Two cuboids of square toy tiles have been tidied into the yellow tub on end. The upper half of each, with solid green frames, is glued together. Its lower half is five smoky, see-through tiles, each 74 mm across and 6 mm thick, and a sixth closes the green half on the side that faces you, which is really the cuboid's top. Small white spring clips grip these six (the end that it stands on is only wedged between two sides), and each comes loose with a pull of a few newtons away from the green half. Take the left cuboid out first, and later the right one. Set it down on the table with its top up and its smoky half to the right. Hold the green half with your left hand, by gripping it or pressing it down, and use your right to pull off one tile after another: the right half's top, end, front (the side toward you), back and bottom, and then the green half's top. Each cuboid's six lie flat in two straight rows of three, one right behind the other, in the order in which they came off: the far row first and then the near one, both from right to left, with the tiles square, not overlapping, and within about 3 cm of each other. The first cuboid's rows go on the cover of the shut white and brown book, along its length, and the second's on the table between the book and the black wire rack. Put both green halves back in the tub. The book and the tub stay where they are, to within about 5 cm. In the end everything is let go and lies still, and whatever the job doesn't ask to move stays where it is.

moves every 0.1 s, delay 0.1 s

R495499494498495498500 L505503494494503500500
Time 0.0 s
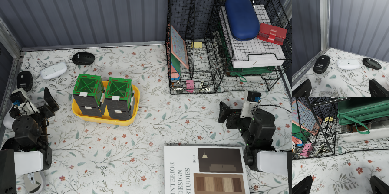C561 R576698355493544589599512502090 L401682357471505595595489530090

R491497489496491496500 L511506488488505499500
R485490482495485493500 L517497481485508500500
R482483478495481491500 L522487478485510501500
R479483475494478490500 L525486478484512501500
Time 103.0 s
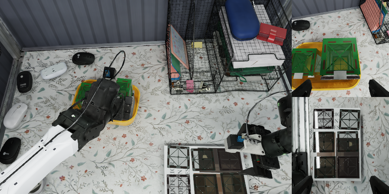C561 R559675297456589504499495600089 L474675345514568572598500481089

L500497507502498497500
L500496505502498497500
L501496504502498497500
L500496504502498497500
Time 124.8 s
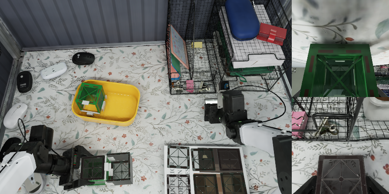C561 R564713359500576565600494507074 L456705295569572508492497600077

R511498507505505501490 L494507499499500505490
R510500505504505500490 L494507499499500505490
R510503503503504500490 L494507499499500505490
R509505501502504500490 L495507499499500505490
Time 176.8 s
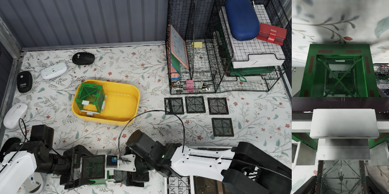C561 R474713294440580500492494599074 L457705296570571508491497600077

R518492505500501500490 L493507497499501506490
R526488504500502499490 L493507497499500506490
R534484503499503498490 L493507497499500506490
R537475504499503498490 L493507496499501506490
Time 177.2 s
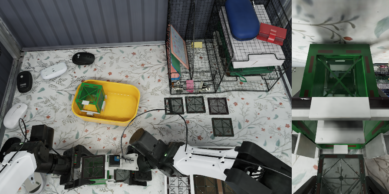C561 R477713295441581499492495600074 L457705296570571508491497600077

R534467505 L493507497499501506490
R533466508 L493507497499501506490
R533468509499498502490 L493507497499501506490
R533472511499498502490 L493507497499501506490
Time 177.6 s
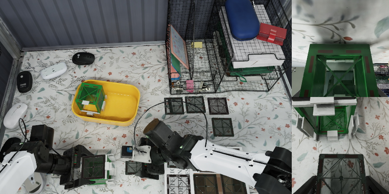C561 R487704300442582503496493600074 L457705296570571508491497600077

R531472512499497503490 L493507497499501506490
R528471513500497505490 L493507497499501506490
R526471514501496506490 L493507497499501506490
R527475513501496506490 L493507497499501506490
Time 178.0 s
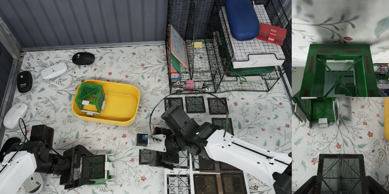C561 R499700308443582504499494600074 L457705296570571508491497600077

R528479512500495506490 L493507497499501506490
R529483512500495505490 L493507496499501506490
R529486512500495505490 L493507497499501506490
R528488512500495506490 L493507496499501506490
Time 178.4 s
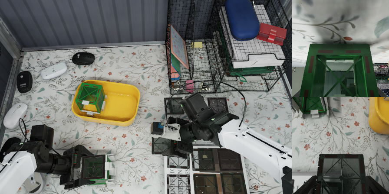C561 R509697315442581505500494600074 L457705296570571508491497600077

R528491511499495506490 L493507496499501506490
R528495512499495505490 L493507497499501506490
R528497512498495505490 L493507497499501506490
R528501512498496505490 L493507496499501506490
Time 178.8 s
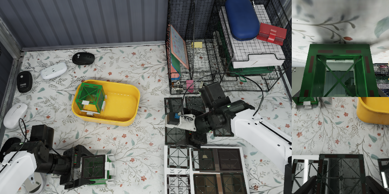C561 R520696323441580506500493600074 L457705296570571508491497600077

R528503512498496505490 L493507496499501506490
R526507511499496505490 L493507497499501506490
R525509511499496505490 L493507497499501506490
R523512511499496505490 L493507497499501506490
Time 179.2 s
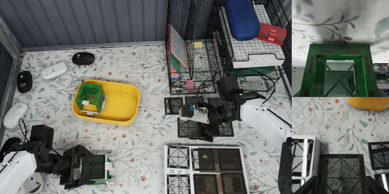C561 R532700330441580506501493600074 L457705296570571508491497600077

R521514511499497506490 L493507497499501506490
R512508505499497506490 L493507497499501506490
R508508502499497506490 L493507497499501506490
R505507502500497506490 L493507497499501506490
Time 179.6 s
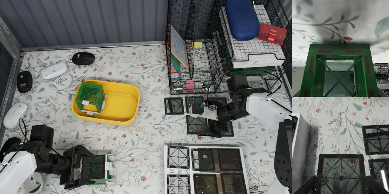C561 R540706335440580506500493600074 L457705296570571508491497600077

R505508504500498505490 L493507497499501506490
R503505502500499505490 L493507496499501506490
R500503502500499505490 L493507497499501506490
R498502501501499505490 L493507497499501506490
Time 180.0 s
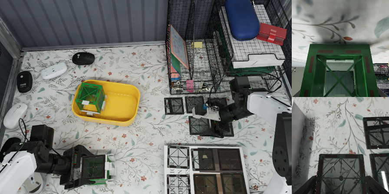C561 R543711336440580504499493600074 L457705296570571508491497600077

R497504500500500505490 L493507497499501506490
R498505499499500505490 L493507497499501506490
R497504498499500505490 L493507497499501506490
R497505495498500505490 L493507497499501506490
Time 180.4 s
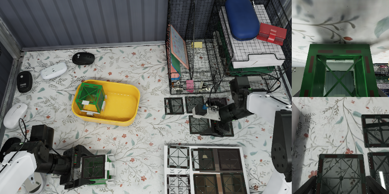C561 R543713338439579506498492600074 L457705296570571508491497600077

R496504494498501505490 L493507497499501506490
R496504492497501505490 L493507497499501506490
R496503491496501505490 L493507497499501506490
R496502491496500504490 L493507497499501506490
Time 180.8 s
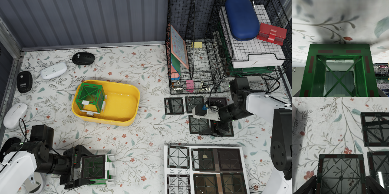C561 R543714339439579507498490599074 L457705296570571508491497600077

R497502490496500504490 L493507497499501506490
R497502490496500503490 L493507497499501506490
R497502491496501503490 L493507497499501506490
R498502490496501503490 L493507497499501506490
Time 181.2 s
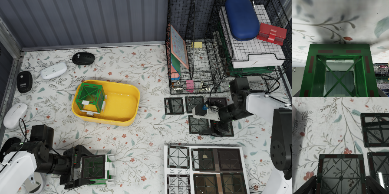C561 R543714339438578506498490600074 L457705296570571508491497600077

R498502491496500503490 L493507497499501506490
R499501493497500502490 L493507497499501506490
R499501496 L493507497499501506490
R500500496 L493507497499501506490
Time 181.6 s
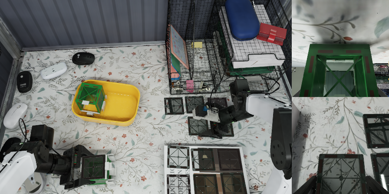C561 R542715337436577505499492600074 L457705296570571508491497600077

R500500497 L493507497499501506490
R500500498 L493507497499501506490
L493507497499501506490
L493507497499501506490
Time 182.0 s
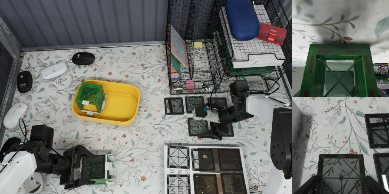C561 R542715336436577504499494600074 L457705296570571508491497600077

L493507497499501506490
R500500500500500500514 L493507497499501506490
R500500500500500500509 L493507497499501506490
R500500500500500500505 L493507497499501506490
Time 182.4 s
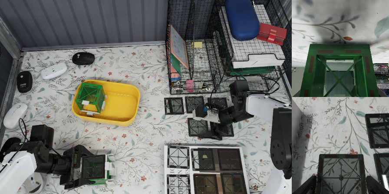C561 R542715336436577504499494600080 L457705296570571508491497600077

L493507497499501506490
L493507497499501506490
L493507496499501506490
L493507497499501506490
R500489504504500500500 L493507497499501506490
R500478508508500500500 L493507497499501506490
R494468505508500500500 L493507497499501506490
R488458501508500500500 L493507497499501506490
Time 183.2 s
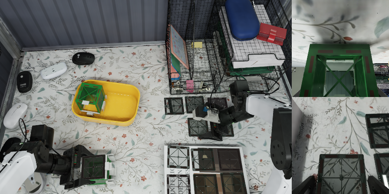C561 R542714336436577504499493600082 L457705296570571508491497600077

R478459495506500499507 L493507497499501506490
R469465488503500499507 L493507497499501506490
R464473483501500498505 L493507497499501506490
R465478482 L493507497499501506490
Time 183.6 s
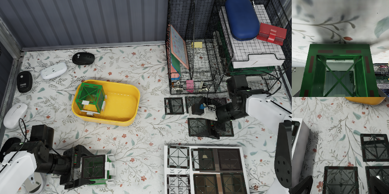C561 R536704334435576507497488599088 L457705296570571508491497600077

R466479486501502497500 L493507497499501506490
R466478489502503498500 L493507497499501506490
R465479490503503498500 L493507497499501506490
R464479490503504498500 L493507497499501506490
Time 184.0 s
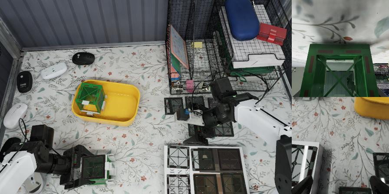C561 R524700327437578502494492600089 L457705296570571508491497600077

R463479490504504498500 L493507497499501506490
R463479491504504499500 L493507497499501506490
R463480492505504499500 L493507497499501506490
R463479493505504500500 L493507497499501506490
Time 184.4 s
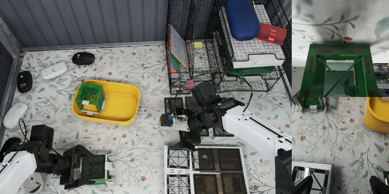C561 R514697321439579500492495600089 L457705296570571508491497600077

R461477494506504500500 L493507497499501506490
R459474495507504501500 L493507497499501506490
R457471497508504502500 L493507496499501506490
R456470498508504503500 L493507497499501506490
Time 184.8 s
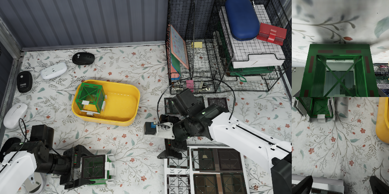C561 R502696312443582496491498600089 L457705296570571508491497600077

R456471498507505503500 L493507497499501506490
R456473497506505503500 L493507497499501506490
R455476496505505503500 L493507497499501506490
R455480495504504502500 L493507497499500506490
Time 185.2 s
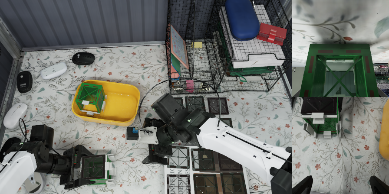C561 R490691307443582498490496599089 L457705296570571508491497600077

R455480494504504502500 L493507497499501506490
R455479494504504502500 L493507497499501506490
R457479492504504502500 L493507497499501506490
R457479491503504502500 L493507497499501506490
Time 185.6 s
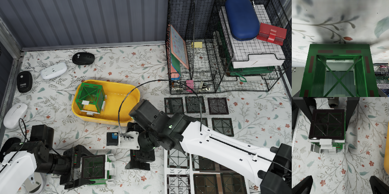C561 R477688302444583497489496599089 L457705296570571508491497600077

R458480490503504501500 L493507497499501506490
R458479489503504501500 L493507497499501506490
R458480489503504501500 L493507497499501506490
R462481490503504502500 L493507497499501506490
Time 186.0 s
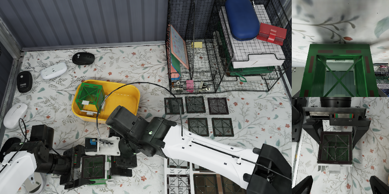C561 R465685297445584497489496599089 L457705296570571508491497600077

R470485494503504502500 L493507497499501506490
R478494498503504502500 L493507497499501506490
R482500500503504502500 L493507496499501506490
R483503501503503503500 L493507497499501506490
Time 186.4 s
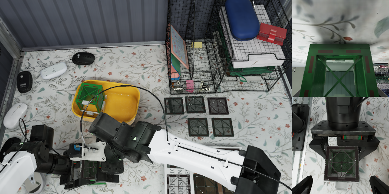C561 R458684293447585497489497599089 L457705296570571508491497600077

R482501501503502504500 L493507497499501506490
R483495503504502506500 L493507497499501506490
R484494504505502507500 L493507497499501506490
R485494505505502507500 L493507497499501506490
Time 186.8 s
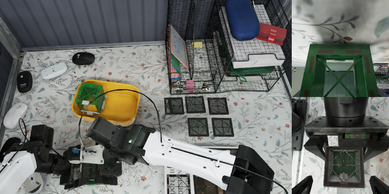C561 R457688292449586496490498599089 L457705296570571508491497600077

R486498504504502506500 L493507497499501506490
R487500503504502505500 L493507496499501506490
R488501503504502505500 L493507497499501506490
R488500503504502505500 L493507497499500506490
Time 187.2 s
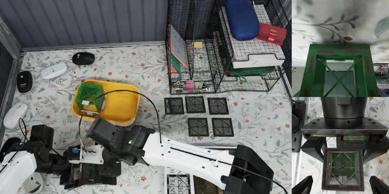C561 R456690293448586497490498600089 L457705296570571508491497600077

R488497503504501505500 L493507497499501506490
R487494504504501506500 L493507497499501506490
R488493503504501506500 L493507497499501506490
R488492503504501506500 L493507497499501506490
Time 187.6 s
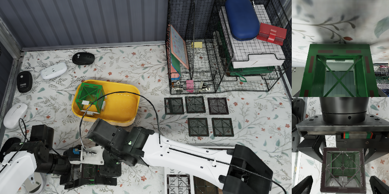C561 R456691293448586497490498600089 L457705296570571508491497600077

R488493503504501505500 L493507497499501506490
R490492503504501505500 L493507497499501506490
R492494502503501503500 L493507497499501506490
R495495502502501502500 L493507497499501506490
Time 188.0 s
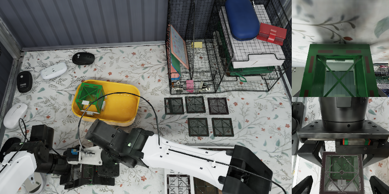C561 R454690293446584499491495599089 L457705296570571508491497600077

R498497502 L493507497499501506490
R499498501 L493507497499501506490
R500498501 L493507496499501506490
R500498500 L493507497499501506490
